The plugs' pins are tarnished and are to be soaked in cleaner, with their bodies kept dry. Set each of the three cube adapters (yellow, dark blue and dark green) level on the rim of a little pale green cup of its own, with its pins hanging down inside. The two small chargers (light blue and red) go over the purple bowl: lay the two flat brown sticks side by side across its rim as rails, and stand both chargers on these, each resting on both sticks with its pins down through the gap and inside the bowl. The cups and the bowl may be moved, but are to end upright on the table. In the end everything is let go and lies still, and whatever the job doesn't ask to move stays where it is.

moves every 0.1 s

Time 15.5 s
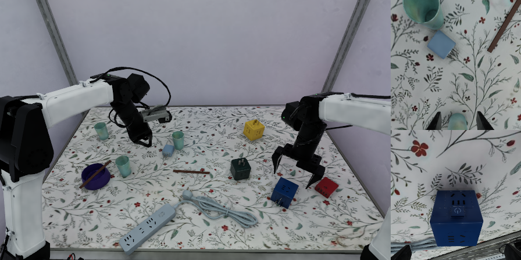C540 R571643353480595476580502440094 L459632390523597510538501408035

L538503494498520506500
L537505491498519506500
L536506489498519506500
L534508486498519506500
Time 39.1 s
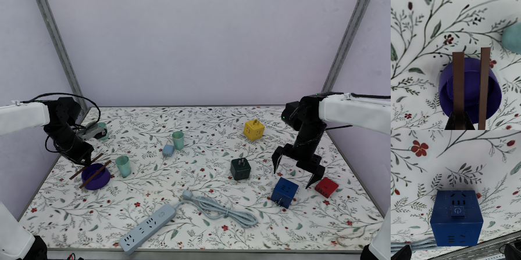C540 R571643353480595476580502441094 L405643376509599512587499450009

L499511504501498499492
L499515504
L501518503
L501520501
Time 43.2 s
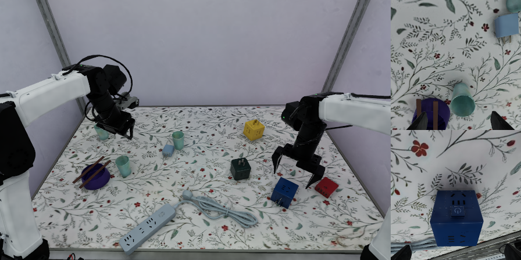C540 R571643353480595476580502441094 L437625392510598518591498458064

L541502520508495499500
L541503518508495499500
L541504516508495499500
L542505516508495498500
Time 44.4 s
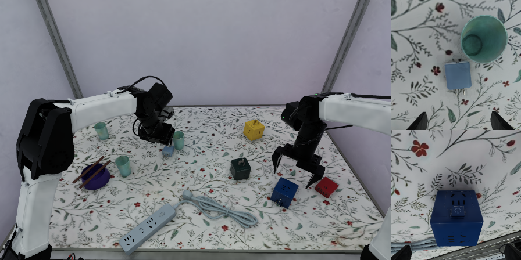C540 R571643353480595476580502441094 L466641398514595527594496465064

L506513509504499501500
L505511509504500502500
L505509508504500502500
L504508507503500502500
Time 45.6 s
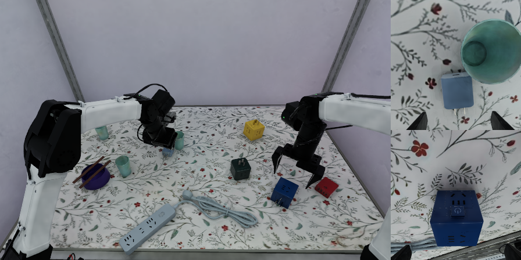C540 R571643353480595476580502441094 L468648401514595528594496466064

L501500503502500502500
L502500502
hold
hold
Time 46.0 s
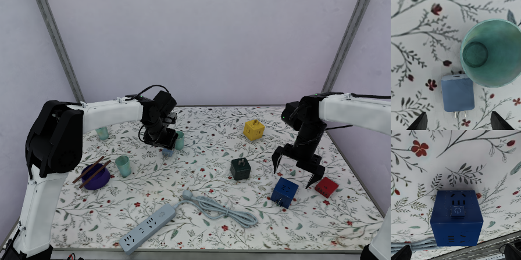C540 R571643353480595476580502441094 L468649401513595529594498466064

L501496501
L501495502
L501495501
L501495501
L501496501
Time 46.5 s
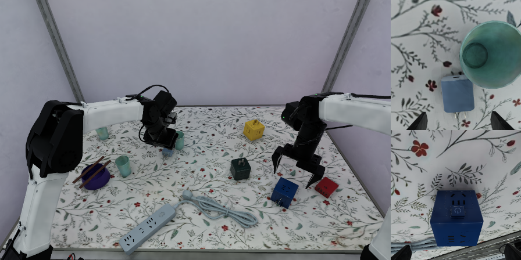C540 R571643353480595476580502441094 L468648401513595530594498466064

L500497500
L500498500
hold
hold
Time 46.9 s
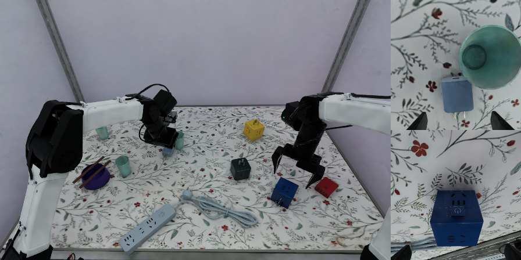C540 R571643353480595476580502441094 L469648402513594530594498466064

hold
L500503500500498500500
L500506501500495500500
L501514504500493500500
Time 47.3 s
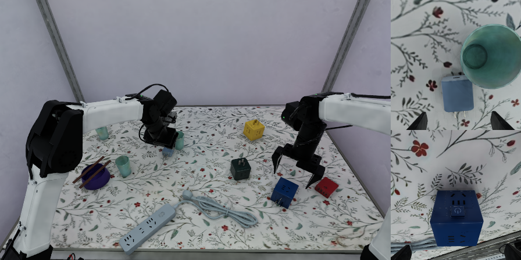C540 R571643353480595476580502441094 L468648402512595530595498467064

L502521506500492500500
L504528508500494500500
L505529511501496500500
L505522511502498499500
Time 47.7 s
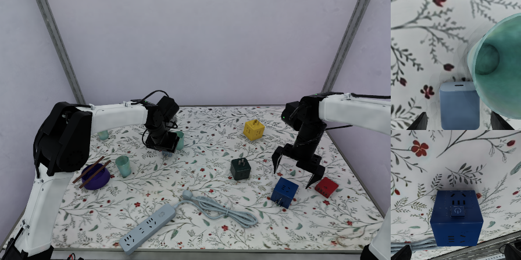C540 R571643353480595476580502441094 L468656402510596528596498472064

L505516511503499499500
L504508509504499498500
L503504508503499499500
L502503506503499499500
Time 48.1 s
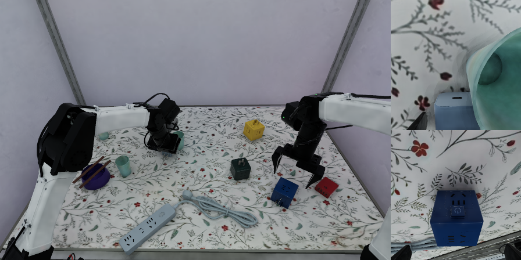C540 R571643353480595476580502441094 L469658404510595529596498472064

L500504504
L500504504
L500504504
L500505502
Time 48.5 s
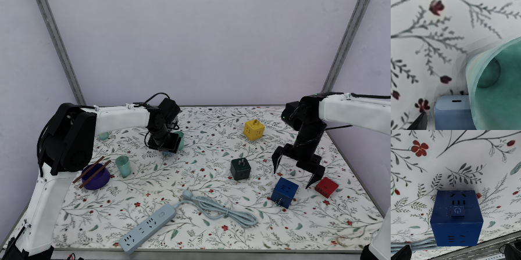C540 R571643353480595476580502441094 L470657405511594531596498473064

L499505501
L498506499499500501460
L498506498499500501460
L498505497499500501472
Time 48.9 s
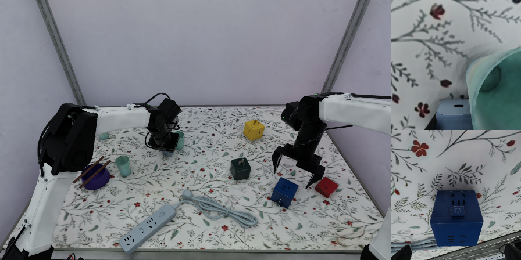C540 R571643353480595476580502441094 L470658405511594532596498473038

L498504497499500501486
L498504497499500501486
L498504497498500501486
L498494497
L498485497
L498465496
L498446496
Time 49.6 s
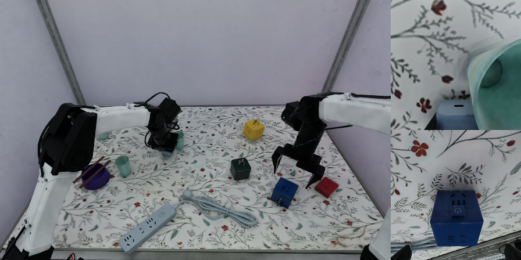C540 R571643353480595476580502441094 L469656405509595530596499473038

L499428498500501499490
L499419496
L494424483500507500490
L491428471499512500490
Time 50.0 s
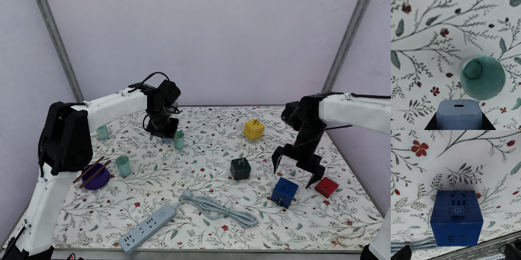C540 R571643353480595476580502441094 L470640406510595531596499472038

L487441459498517501490
L488445453499522500490
L488457448500525499490
L489469446500526498490
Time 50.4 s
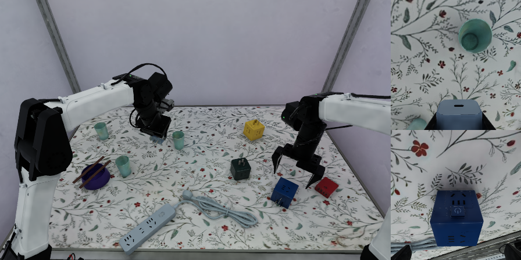C540 R571643353480595476580502441094 L465631394511596526591501458038

L491481448501526497490
L495486454502526495490
L497491460504525494490
L498493463505524493490
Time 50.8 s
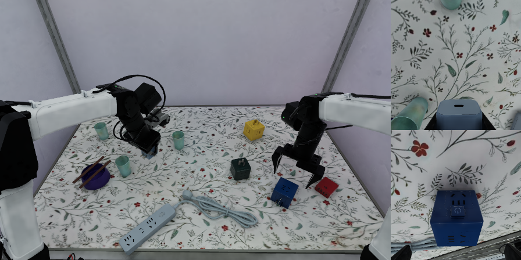C540 R571643353480595476580502441094 L459633379514597519580500441038

L498498465506523492490
L499501467506522492490
L501505470506520492490
L502508473506519492490
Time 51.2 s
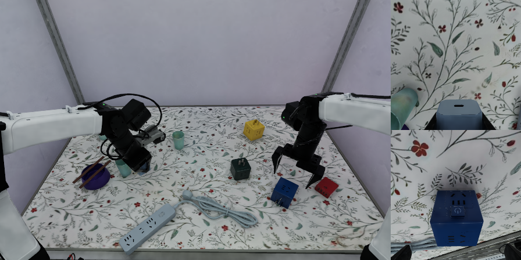C540 R571643353480595476580502441094 L455640367517597516570500428038

L505511479506516492490
L506511485506514492490
L509507492506511492490
L511504497506509492490
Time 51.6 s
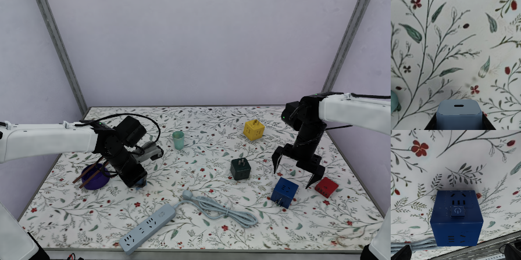C540 R571643353480595476580502441094 L453649361519597515563499422038

L512500501505507492490
L513497502505506492490
L512496502504505492490
L511497501503505493490
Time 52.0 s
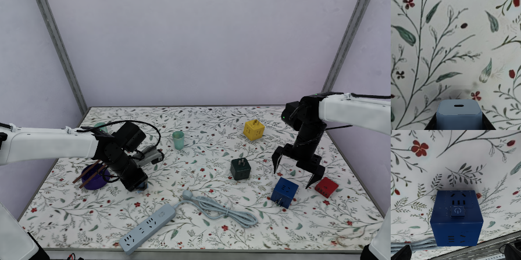C540 R571643353480595476580502441094 L453652361522596517561500421038

L510497500503505494490
L510498500502504495490
L509499500502504495490
L509499500501504495490
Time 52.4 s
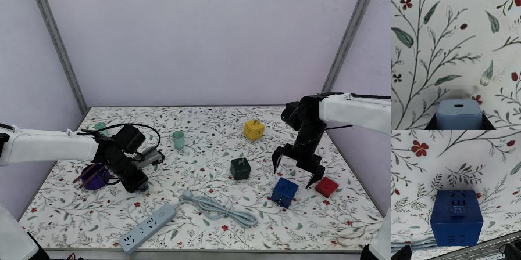C540 R571643353480595476580502441094 L453654361523596518561500421038

L509498499501504496490
L509496499500504496490
L508495499500504496490
L508496498500504496490
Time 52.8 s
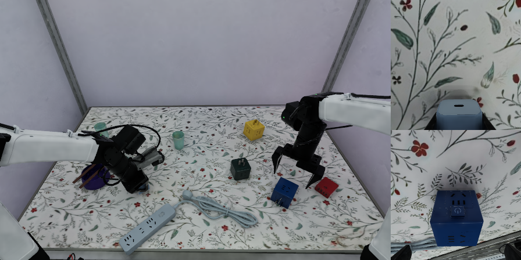C540 R571643353480595476580502441094 L454654362524595519561501421038

L508495498500504497490
L507496498500504497490
L507496498500503497490
L505496499500502497490
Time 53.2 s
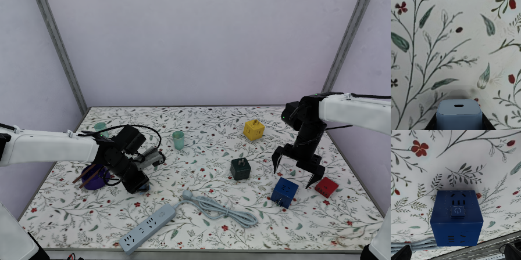C540 R571643353480595476580502441094 L455654361526595518559499419038

L504496500
L502496501
L501497501
L501497502
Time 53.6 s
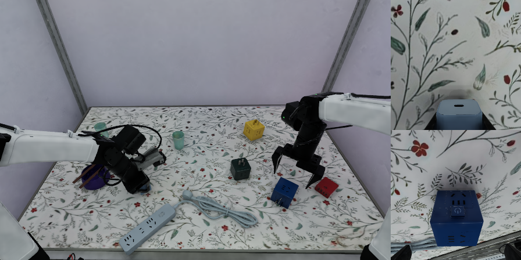C540 R571643353480595476580502441094 L456654361527595517558498419038

L500497502
L500497502
L500497501
L500497501
L500497501
L500497501
L500497501
L500498501
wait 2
